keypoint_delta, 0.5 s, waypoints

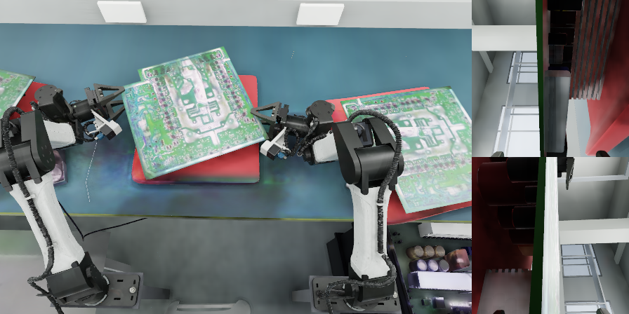R 53 737 470, -97 2 25, -1 -100 4, 58. L -327 727 537, 90 1 43, -1 100 -1, 58. Camera 820, 0 90 43, 100 0 0

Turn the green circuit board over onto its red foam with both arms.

R492498498501452506501543499 L503496511505449490503542489
